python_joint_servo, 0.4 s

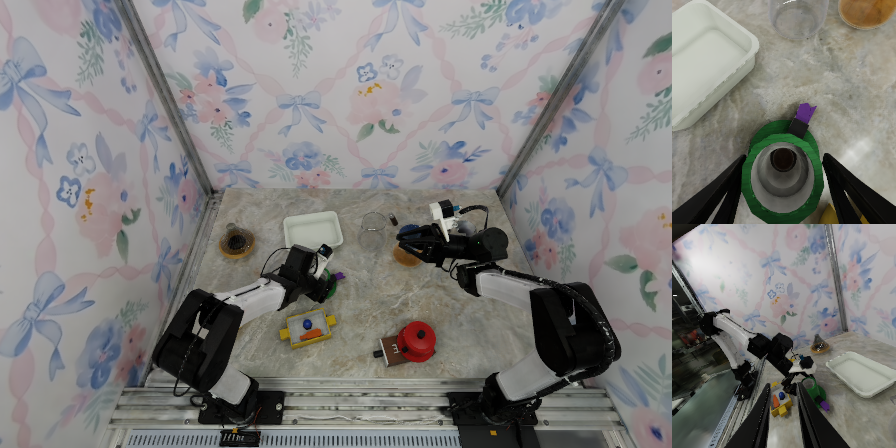R joints 11 93 44 74 -75 44, 308 -82 284, 5 99 10, 94 -1 -35, 28. L joints -25 88 41 -3 6 9, 328 126 53, 51 -38 -77, -60 -80 0, 78. Camera -120 83 879, 63 0 -78, 0 -100 1
right.servo_j([0.192, 1.616, 0.765, 1.290, -1.311, 0.770])
right.gripper.move(0.028)
left.servo_j([-0.440, 1.532, 0.708, -0.051, 0.112, 0.160])
left.gripper.move(0.078)

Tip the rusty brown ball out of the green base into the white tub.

right.gripper.move(0.027)
left.servo_j([-0.438, 1.533, 0.712, -0.040, 0.107, 0.155])
left.gripper.move(0.079)
